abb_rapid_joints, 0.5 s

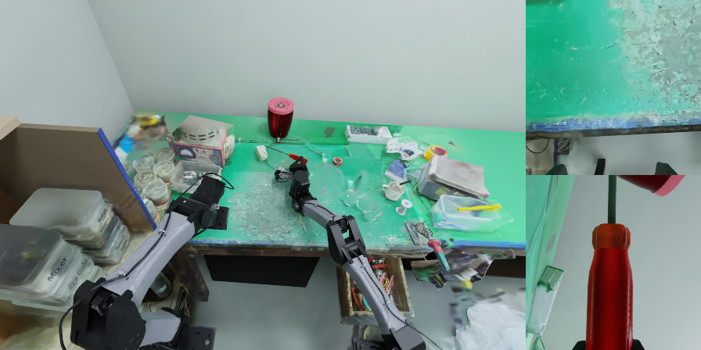R joints 27 172 141 37 36 -116, 699 -71 102, 98 -17 7, 0 39 92, 25. L joints -17 75 65 -51 -8 -15, 316 241 183, 50 0 -87, 0 -100 0, 54. Camera -105 77 868, 67 2 -74, 6 -100 3
T_ROB_R: MoveAbsJ [26.7,171.9,141.1,36.6,35.7,-115.8], vmax, fine, tool0;
T_ROB_R: g_MoveTo 25.5;
T_ROB_L: MoveAbsJ [-17.2,75.0,65.1,-50.7,-7.6,-15.1], vmax, fine, tool0;
T_ROB_L: g_MoveTo 53.7;

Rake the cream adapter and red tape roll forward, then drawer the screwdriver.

T_ROB_R: MoveAbsJ [22.8,171.5,140.5,34.2,10.3,-115.7], vmax, fine, tool0;
T_ROB_R: g_MoveTo 0.0;
T_ROB_L: g_MoveTo 54.9;
